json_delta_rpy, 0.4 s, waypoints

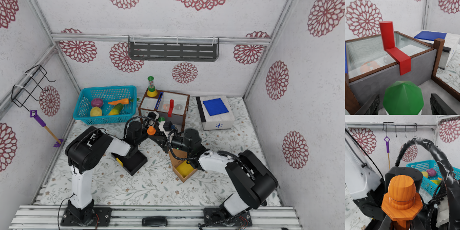R 282 25 225, 32 95 -1, 95 -32 -1, 18. L 431 -9 125, 70 -71 -12, -71 -70 -2, 62. Camera -147 -51 881, 64 -1 -77, 0 -100 2

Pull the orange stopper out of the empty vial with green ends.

{"right": {"position": {"x": 0.0, "y": 0.0, "z": 2.0}, "rotation": {"roll": 0.1, "pitch": -0.6, "yaw": 0.2}, "grip": 0.06}, "left": {"position": {"x": -4.5, "y": 7.0, "z": -7.2}, "rotation": {"roll": -0.3, "pitch": 0.8, "yaw": 0.4}, "grip": 0.69}}
